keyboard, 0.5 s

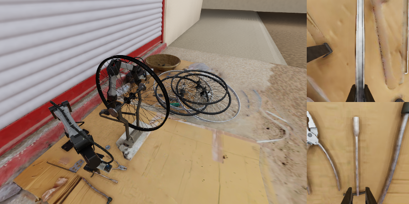R -313 810 393, 17 98 -8, -38 -1 -93, 19. L -166 817 1354, 21 96 17, 58 2 -82, 11. Camera 887, 0 61 79, 100 0 0

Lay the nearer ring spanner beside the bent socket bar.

R> d1 w1 L> d1 w1 x11
